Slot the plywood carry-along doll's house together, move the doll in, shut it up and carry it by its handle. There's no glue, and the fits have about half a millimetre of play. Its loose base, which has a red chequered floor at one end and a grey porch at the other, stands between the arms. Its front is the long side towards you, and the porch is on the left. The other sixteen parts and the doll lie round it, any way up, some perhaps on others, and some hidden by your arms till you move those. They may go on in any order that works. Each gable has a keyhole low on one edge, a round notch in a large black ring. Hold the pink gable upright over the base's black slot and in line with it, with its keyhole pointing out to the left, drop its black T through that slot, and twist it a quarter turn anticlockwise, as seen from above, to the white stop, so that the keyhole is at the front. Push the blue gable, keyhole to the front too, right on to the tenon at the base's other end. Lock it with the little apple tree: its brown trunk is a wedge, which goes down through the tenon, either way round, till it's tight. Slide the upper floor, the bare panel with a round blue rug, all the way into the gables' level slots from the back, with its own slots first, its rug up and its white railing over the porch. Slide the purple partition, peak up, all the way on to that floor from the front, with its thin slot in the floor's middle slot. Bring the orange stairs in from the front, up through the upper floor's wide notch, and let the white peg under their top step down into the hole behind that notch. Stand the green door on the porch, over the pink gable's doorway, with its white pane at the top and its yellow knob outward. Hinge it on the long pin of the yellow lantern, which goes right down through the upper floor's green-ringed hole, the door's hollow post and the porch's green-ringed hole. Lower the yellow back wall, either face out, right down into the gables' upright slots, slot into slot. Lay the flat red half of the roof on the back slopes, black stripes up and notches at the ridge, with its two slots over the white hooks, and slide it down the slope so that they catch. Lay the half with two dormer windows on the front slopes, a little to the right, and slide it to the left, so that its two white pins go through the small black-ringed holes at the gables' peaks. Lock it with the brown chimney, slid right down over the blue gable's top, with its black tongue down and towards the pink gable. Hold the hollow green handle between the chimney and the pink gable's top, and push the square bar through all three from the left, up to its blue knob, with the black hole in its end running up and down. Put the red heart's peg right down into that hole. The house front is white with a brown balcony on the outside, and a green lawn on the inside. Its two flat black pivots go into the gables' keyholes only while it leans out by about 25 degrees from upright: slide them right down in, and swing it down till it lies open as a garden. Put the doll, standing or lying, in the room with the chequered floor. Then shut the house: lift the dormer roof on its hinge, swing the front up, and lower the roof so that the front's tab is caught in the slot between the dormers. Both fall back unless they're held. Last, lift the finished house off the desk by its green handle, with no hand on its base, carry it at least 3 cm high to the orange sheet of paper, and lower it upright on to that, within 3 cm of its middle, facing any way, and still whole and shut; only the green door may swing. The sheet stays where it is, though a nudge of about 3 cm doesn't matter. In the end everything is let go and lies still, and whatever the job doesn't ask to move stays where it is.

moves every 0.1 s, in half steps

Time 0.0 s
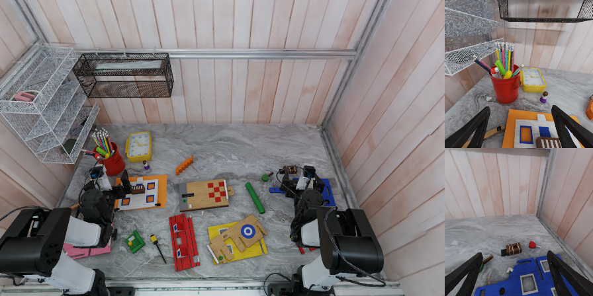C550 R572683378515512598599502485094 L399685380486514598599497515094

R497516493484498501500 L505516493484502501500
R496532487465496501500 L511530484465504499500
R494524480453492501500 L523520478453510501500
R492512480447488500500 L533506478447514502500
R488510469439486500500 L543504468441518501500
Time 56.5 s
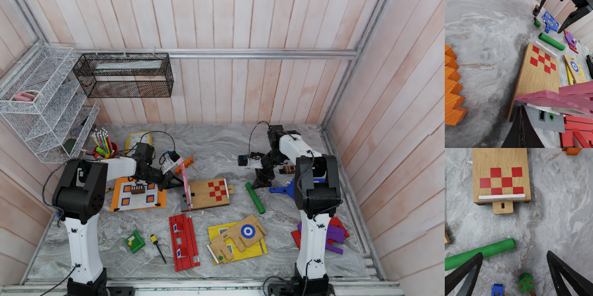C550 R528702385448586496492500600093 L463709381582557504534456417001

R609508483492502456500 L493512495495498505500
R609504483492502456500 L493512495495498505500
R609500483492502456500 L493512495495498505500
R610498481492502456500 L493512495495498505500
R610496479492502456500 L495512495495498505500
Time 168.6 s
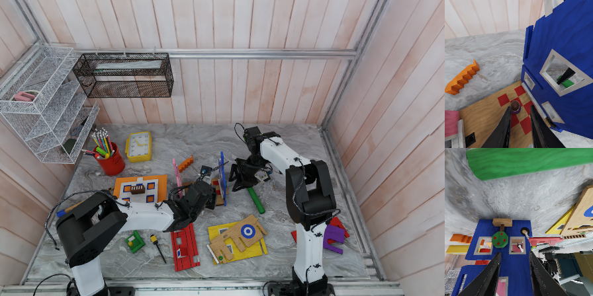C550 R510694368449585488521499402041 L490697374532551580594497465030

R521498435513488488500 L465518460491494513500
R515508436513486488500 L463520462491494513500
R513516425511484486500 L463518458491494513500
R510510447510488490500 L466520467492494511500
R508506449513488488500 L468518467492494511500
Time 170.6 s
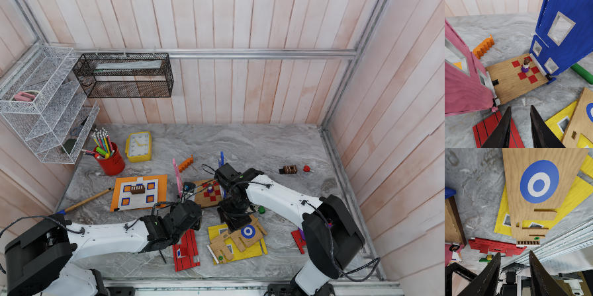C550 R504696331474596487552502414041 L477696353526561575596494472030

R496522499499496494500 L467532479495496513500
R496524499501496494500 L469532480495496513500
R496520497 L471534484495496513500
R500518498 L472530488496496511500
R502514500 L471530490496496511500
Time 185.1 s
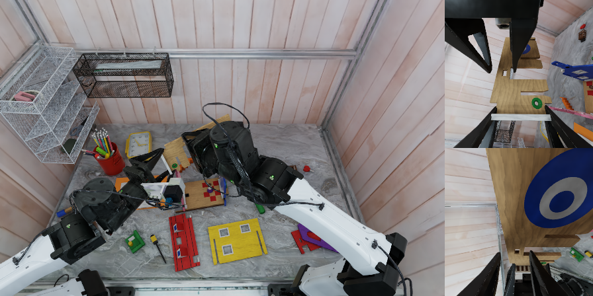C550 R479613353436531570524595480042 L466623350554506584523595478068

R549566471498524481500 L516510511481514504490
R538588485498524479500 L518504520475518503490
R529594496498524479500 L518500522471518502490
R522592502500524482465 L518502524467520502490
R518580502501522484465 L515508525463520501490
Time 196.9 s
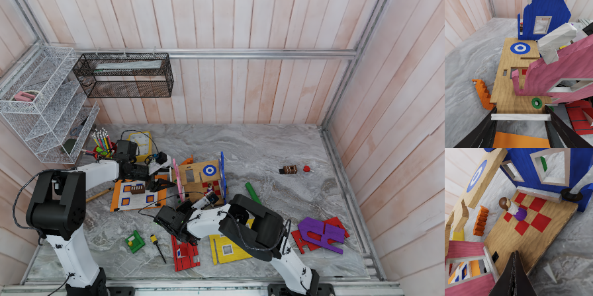C550 R477709362512553584564560452002 L456695381585550516518501402068

R503506496
R501506496
R503506496
R503506496
R503506496
R501506496
R503506496
R502506498
R502506498
R501506496 L501500494
R501506496 L502502490
R503506496 L503500486
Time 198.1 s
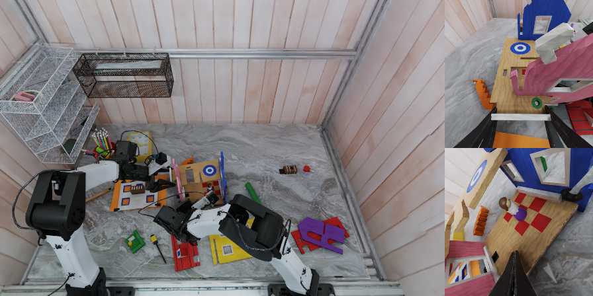C550 R477709362512553584564560452002 L455695381585550517518502402068

R502506498 L503500484
R502506498 L503502482
R500506498 L504502478
R502506498 L507502477
R502506498 L507504475494504499490
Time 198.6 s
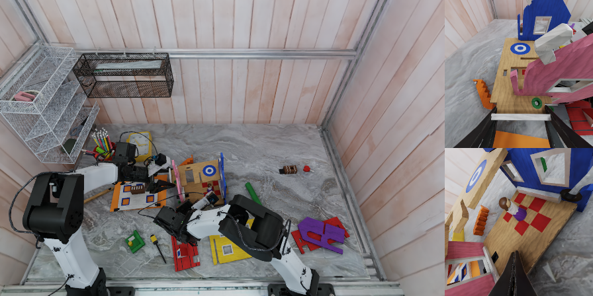C550 R477709362513553584564560453002 L455694380585549519520503402068

R502506498 L508504471494504499490
R502506500 L508506469492506498490
R502506500 L508506469492506498490
R502506500 L507506473490506498490
R502506500 L507506473490506498490
R502506500 L507506473490506498490
R502506500 L507506473490506498490
R502506500 L507508473490506498490
R502506500 L507508475490506500490
R502506500 L507506475490504498490
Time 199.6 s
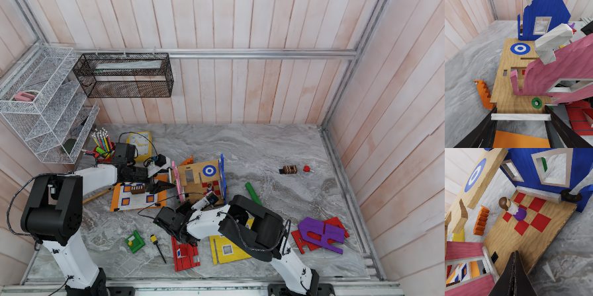C550 R477709362513552584565560453002 L455694379585549520520505402068

R502506500 L507508475490504498490
R502506500 L507508477490504500490
R500506500 L505506487494504499490
R500506502 L500498508
R500506502 L500498512
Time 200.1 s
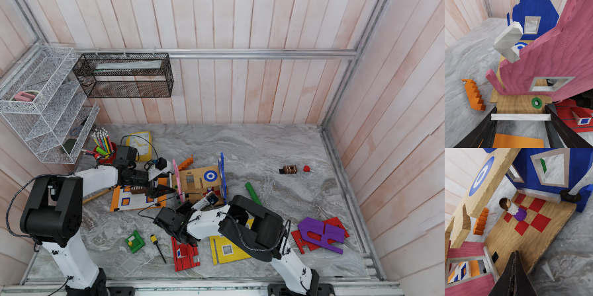C550 R477709362513552584565560453002 L456695374586549514517499401068

R500506502 L500498512
R500506502 L500498512
R500506502 L500498512
R500506502 L500498512
R500506502 L500498512
R500506502 L500498510
R500506502 L498500508
R500506502 L498500508
R500506502 L500500502
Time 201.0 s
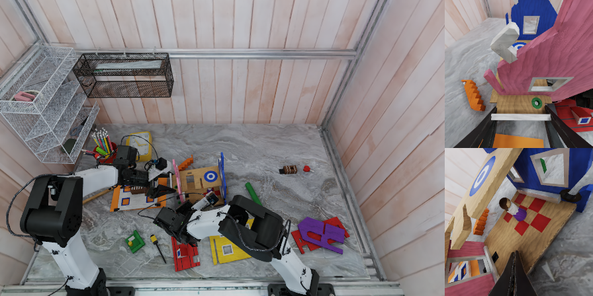C550 R477709362513552584565560453002 L457695374586549514516500401068

R500506502 L500498498502496500490
R500506502 L502500492
R500506502 L500500488
R502506502 L501498486
R500506502 L502500480
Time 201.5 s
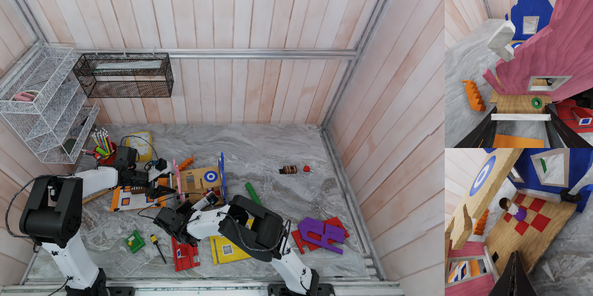C550 R477709362513552584565560453002 L457695374586549515517501401068

R500506502 L503500476
R500506502 L503500474
R500506502 L503500476
R500506502 L501500484
R500506502 L500500488
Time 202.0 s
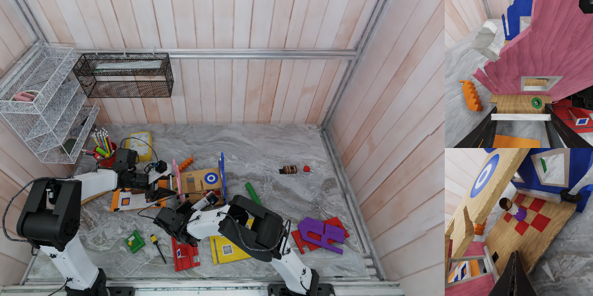C550 R477709362513552584565560453002 L457695372586549515517501401068

R500506502 L500500488
R500506502 L500500488
R500506502 L500500488
R500506502 L500500490
R500506502 L499500496
R500506502
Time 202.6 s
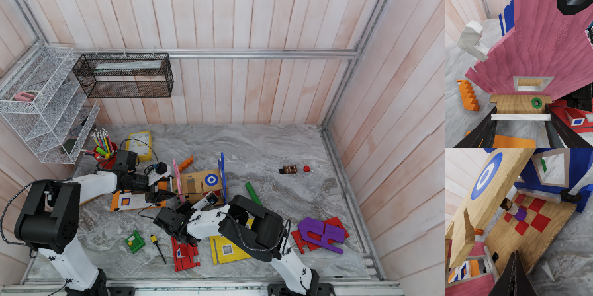C550 R477709362513552584565560453002 L457695370586549515517500401068

R500506502 L497500504
R500506502 L497500504
R500506502 L497500504
R500506502
R500506502
R500506502
R500506502
R500506502
R500506502 L498500500
R500506502 L498500498
R500506502 L499500494
R500506502 L502500490
R500506502 L502500490
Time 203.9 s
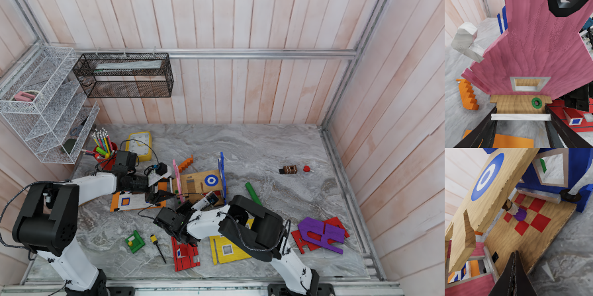C550 R477709362513552584565560453002 L458694369585550516518500402068

R500506502 L502500490
R500506502 L502502488
R500506502 L503502486
R500506502 L504502489
R500506502 L504502493
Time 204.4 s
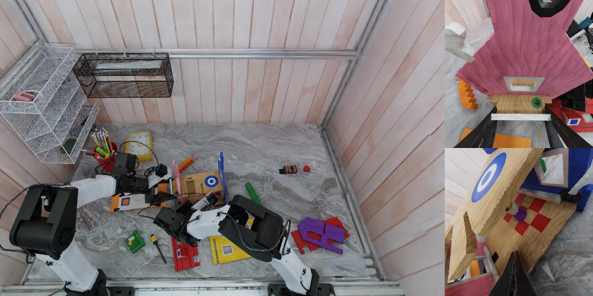C550 R477709362513552584565560453002 L458694368585550517519501402068

R500506502 L504502493
R500506502 L502502492
R500506502 L501502494
R500506502 L501500496
R500506502 L501500496
R500506502 L501502496
R500506502
R500506502
R500506502
R500506502
R500506502
R500506502
R502506502
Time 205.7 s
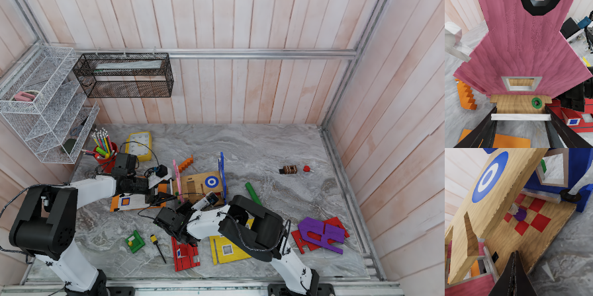C550 R477709362513552584565560453002 L458695368585550517519501402068

R500506502 L501500496498500500514
R500506502 L501500496498500500510
R500506502 L500500498498500500506
R500506502 L499496506
R500506502 L499496506
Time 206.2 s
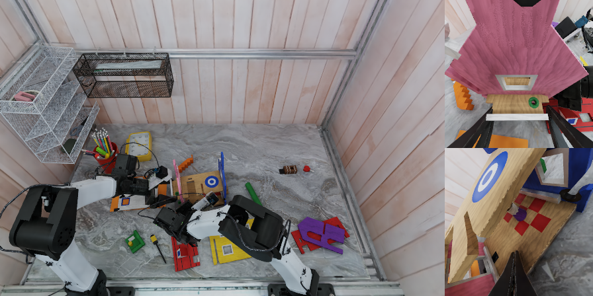C550 R477709362513552584565560453002 L458695366585550515518500402077

R500506502 L499496506
R500506502 L499496506
R500506502 L499496506
R500506502 L499496506
R500506502 L499496506
R500506502 L499496506
R500506502 L499498506
R500506502 L499498504
R500506502 L499498504
R502506502 L499498504
R500506502 L499498504
R500506502 L501498504
R500506502 L501498504
R500506502
R500506502
R500506502
R504494499494500499500 L483492495500502500500
R509484494495500497500 L464486485498502500500
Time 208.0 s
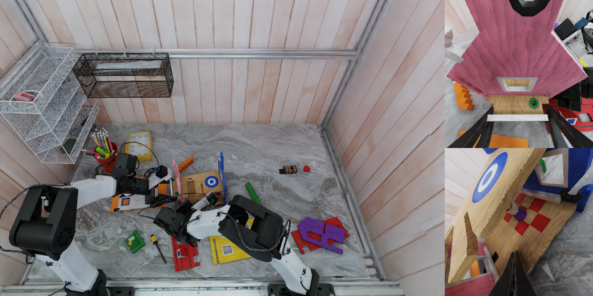C550 R477709362513552584565560453002 L458695367585550515518500402077

R508464481495500497500 L458478484
R504444470 L456474485498502498500
R498432467496498499500 L476480489500502498500
R489420471497496505500 L490488490
R486410477496492507500 L498496489
